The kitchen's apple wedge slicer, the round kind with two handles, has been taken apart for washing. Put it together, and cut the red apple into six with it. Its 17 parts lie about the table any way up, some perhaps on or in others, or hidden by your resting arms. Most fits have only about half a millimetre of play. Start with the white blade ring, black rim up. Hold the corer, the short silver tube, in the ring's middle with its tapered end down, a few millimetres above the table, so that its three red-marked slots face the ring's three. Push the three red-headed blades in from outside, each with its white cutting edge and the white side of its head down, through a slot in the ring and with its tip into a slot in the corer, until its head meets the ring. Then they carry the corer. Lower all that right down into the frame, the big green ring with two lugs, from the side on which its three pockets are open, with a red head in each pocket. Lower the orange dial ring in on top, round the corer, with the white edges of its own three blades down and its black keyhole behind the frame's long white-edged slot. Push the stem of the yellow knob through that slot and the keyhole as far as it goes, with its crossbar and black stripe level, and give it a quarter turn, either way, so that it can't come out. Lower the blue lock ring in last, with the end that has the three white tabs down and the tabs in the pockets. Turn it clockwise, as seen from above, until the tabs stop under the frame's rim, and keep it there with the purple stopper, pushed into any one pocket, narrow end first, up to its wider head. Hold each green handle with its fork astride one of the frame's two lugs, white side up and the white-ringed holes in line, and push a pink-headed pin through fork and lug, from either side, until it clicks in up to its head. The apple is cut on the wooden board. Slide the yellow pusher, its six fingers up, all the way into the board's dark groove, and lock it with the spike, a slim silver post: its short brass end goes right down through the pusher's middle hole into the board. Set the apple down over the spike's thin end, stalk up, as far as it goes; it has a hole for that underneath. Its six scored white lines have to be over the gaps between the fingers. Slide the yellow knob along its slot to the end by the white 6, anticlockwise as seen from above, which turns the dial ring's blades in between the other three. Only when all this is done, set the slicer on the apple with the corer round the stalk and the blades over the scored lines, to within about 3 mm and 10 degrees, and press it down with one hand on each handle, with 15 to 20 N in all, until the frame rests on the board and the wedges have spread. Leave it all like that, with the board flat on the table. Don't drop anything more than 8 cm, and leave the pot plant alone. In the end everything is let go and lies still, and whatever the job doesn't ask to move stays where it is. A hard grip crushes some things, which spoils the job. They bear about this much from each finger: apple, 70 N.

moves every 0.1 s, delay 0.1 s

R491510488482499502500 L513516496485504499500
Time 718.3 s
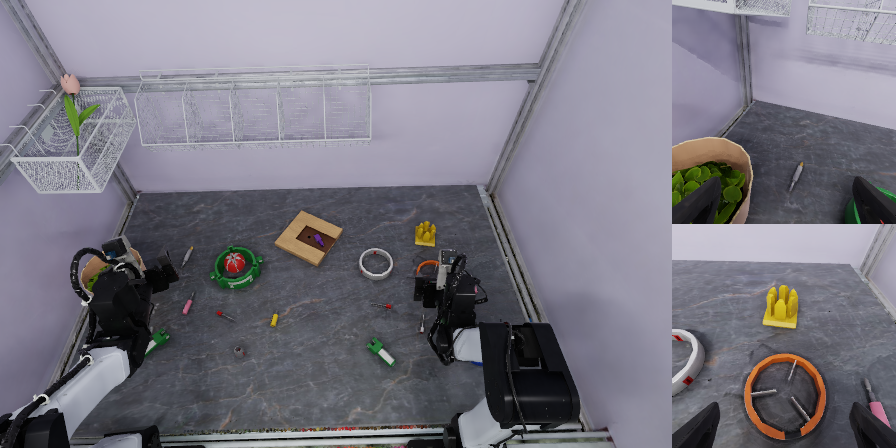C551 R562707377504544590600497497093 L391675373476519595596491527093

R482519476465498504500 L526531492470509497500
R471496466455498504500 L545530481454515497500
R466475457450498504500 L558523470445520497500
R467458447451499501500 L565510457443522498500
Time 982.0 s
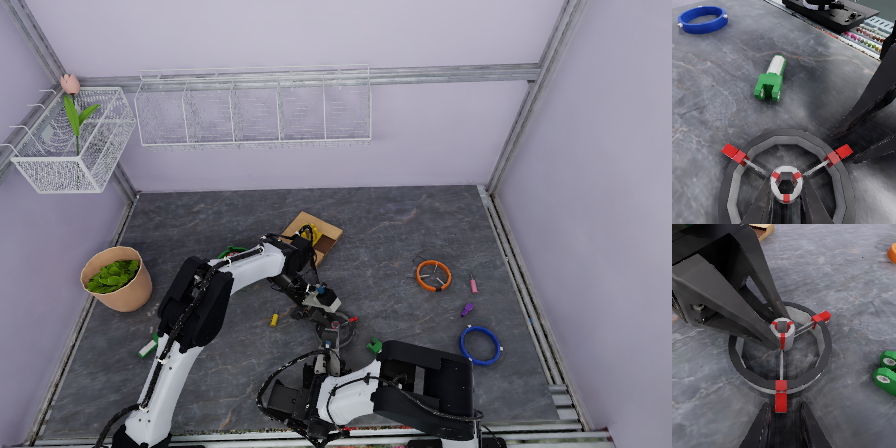C551 R496718332513551585599499486021 L498717346569551449441500419020

R496491480500500500500
R499494489
R503498495
R506500498
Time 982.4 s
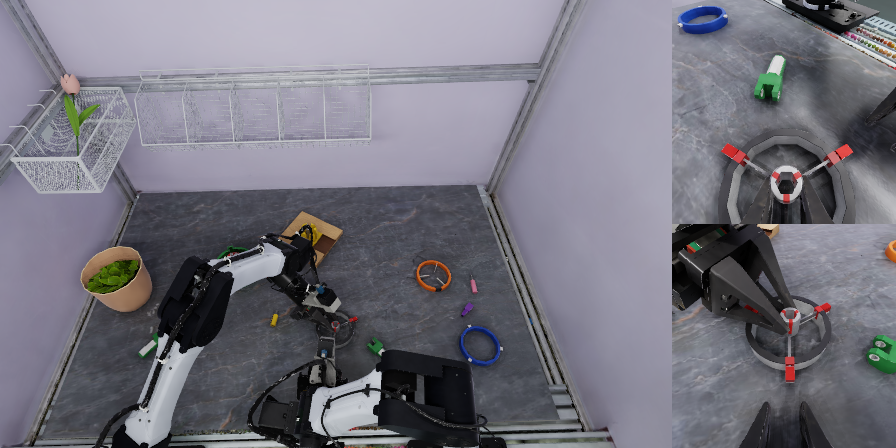C551 R493715327511552585599501486021 L498717346569551449441500419020

R505501498
R504501498
R504501498
R503501498
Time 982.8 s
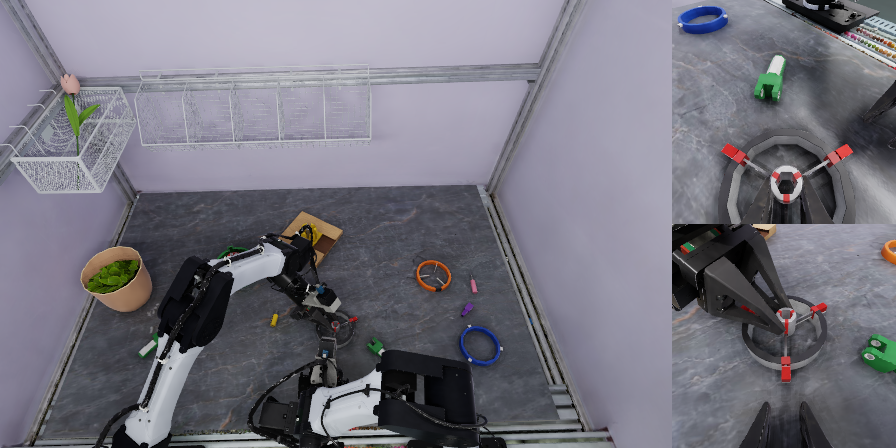C551 R494715327512552585599500486021 L498717346569551449441500419020

R502501499
hold
hold
hold
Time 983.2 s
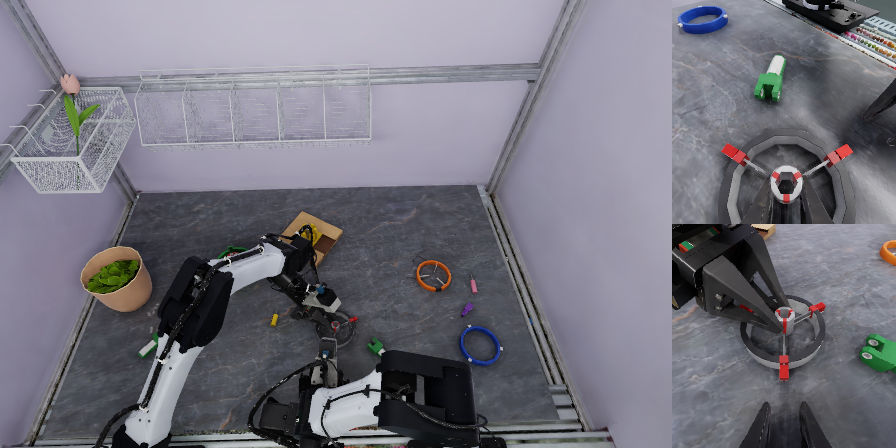C551 R495715326513552585599500486021 L498717346569551449441500419020

L500499501
L499498501
L499498501
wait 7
L500498500500500500519
L500498500500500500519
L500498501500500500516
L501499503
L501499503
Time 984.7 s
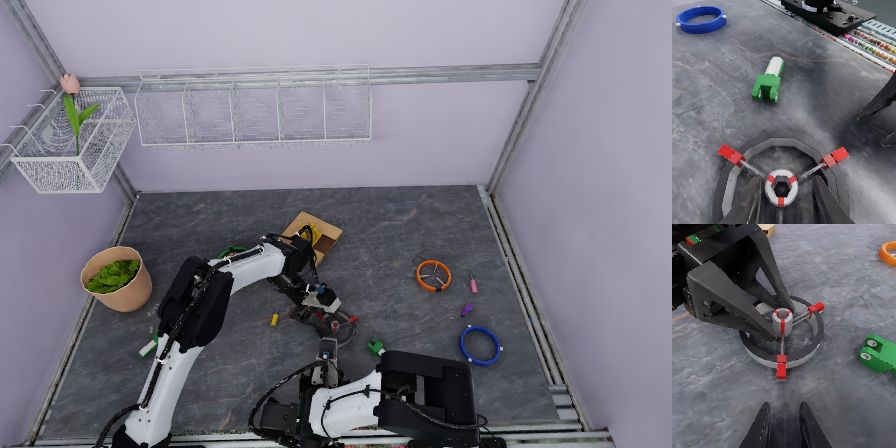C551 R495715326513551585599499486021 L498717346569551449441499419037

L501499503
L501499503
L501499503
L501499503
L501499503
L501499503
L501499503
L501499503
L501499503
L500493501
L499486500500500500500
L499478500
L499470499
L501463502
L504456504503500496500
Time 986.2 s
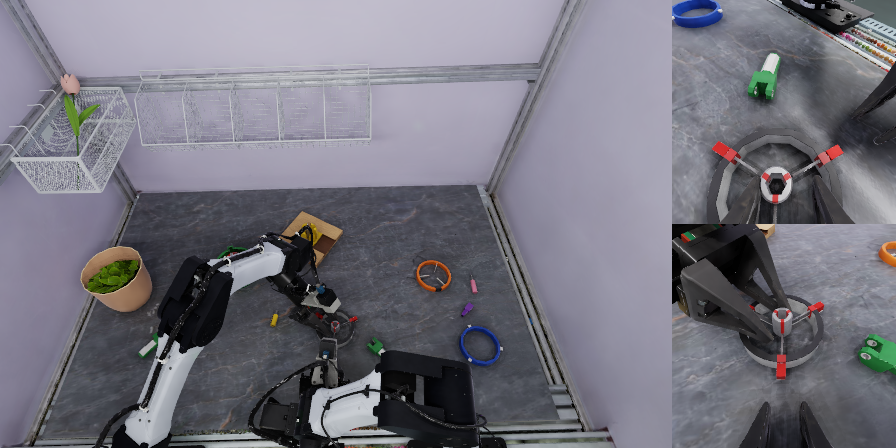C551 R495715326513551585599499486021 L497717345567553448441496420037

L507457506504500494500
L508459506504499491500
L509460505504499490500
L510461505504499489500
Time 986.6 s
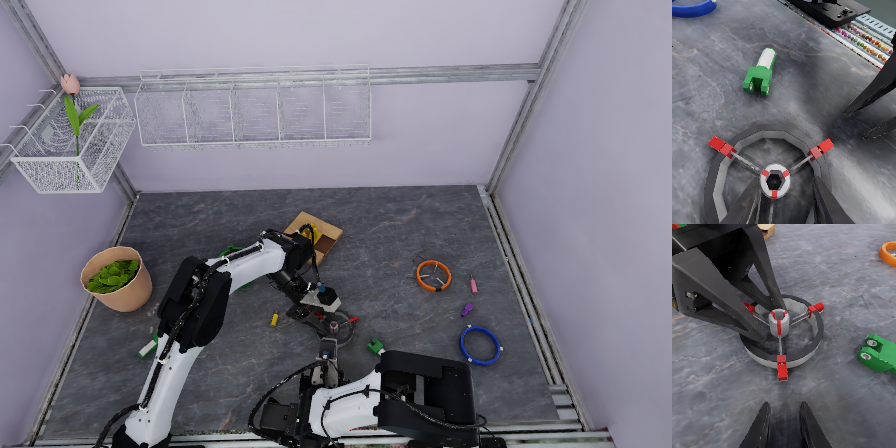C551 R495715326513551585599499486021 L495716345563556447440492420037

L510461505503499489500
L510461505503499489500
L510464505503499490500
L509471504502499490500
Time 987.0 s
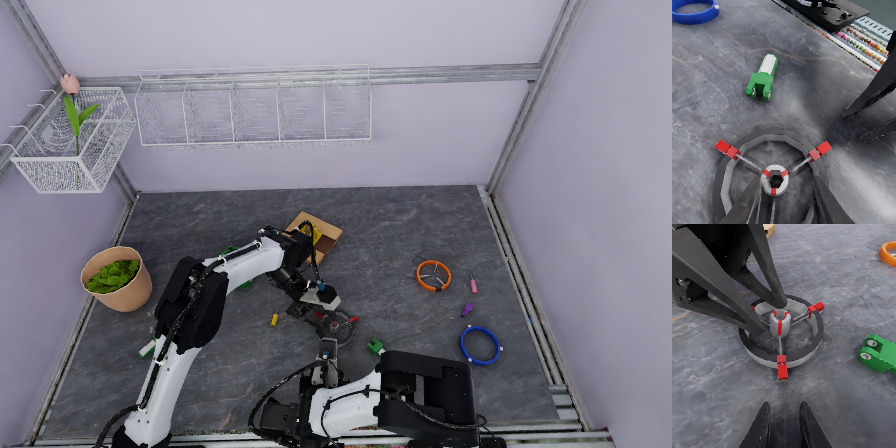C551 R495715326513551585599499486021 L496712346564557448440495420037

L507482501500499493500
L504494500498499496500
L502501500
L501503500
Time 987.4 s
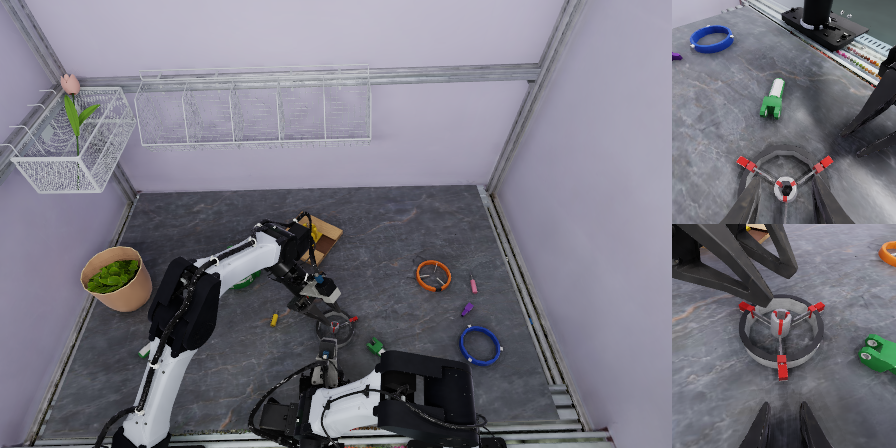C551 R495715326513551585599499486021 L497705346569553450441501420037

L501504501
L500505501
L500505501
L500505501
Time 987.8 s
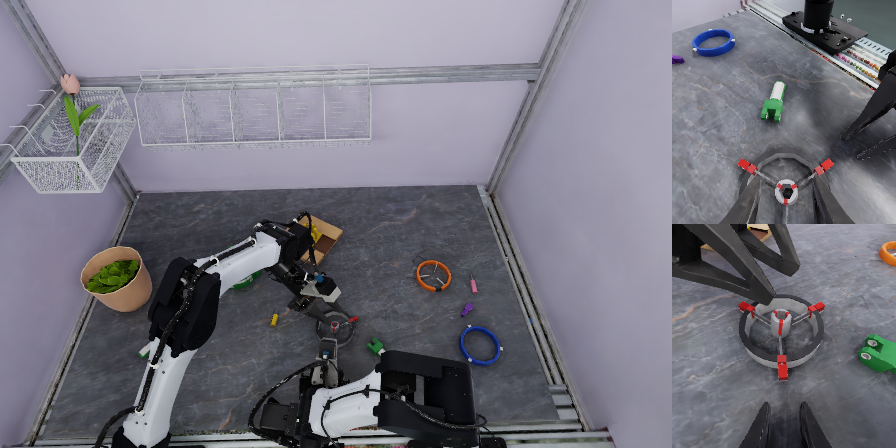C551 R495715326513551585599499486021 L498704346569552450441501419037

L500505500
L499504500
L499504500
L499504499
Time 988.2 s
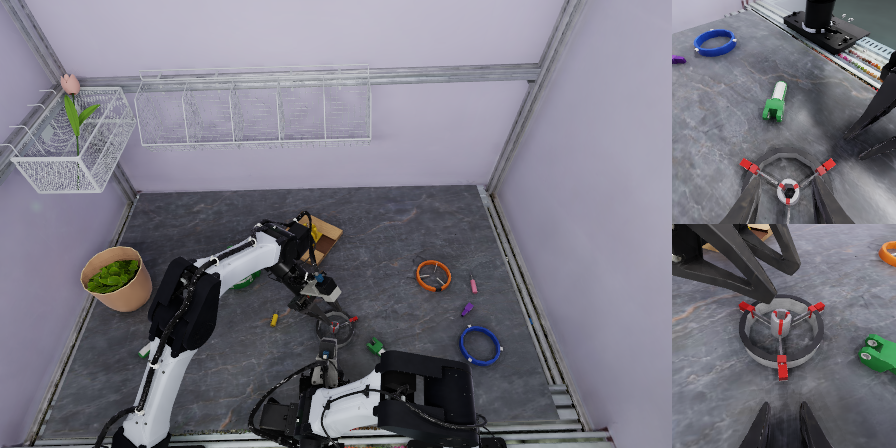C551 R495715326513551585599499486021 L498705347569552450441501419037

L499504499
L499504499
L499504499
L499504499
L499504499
L499504499
L499503499
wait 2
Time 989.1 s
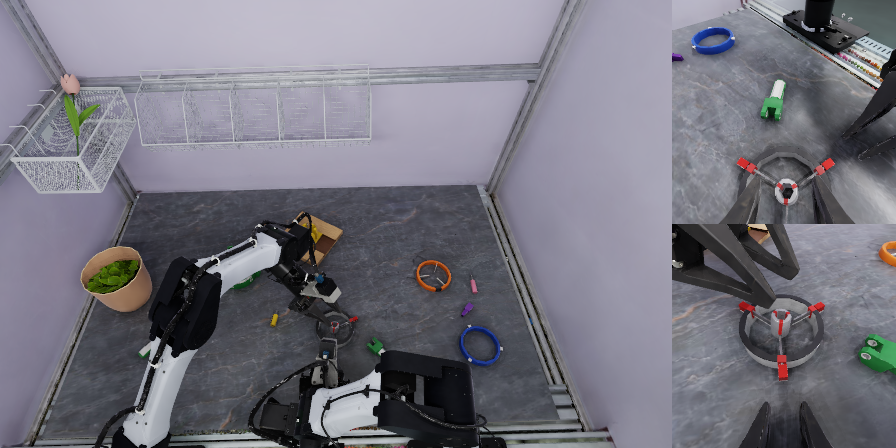C551 R495715326513551585599499486022 L498705346569552450441500419037

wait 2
R505485499500500497500 L502499509499487510506
R510469498499500493500 L503499517497473519506
R533455489489499483500 L499495518496460530510
R551443480479498475500 L496482522500452535507
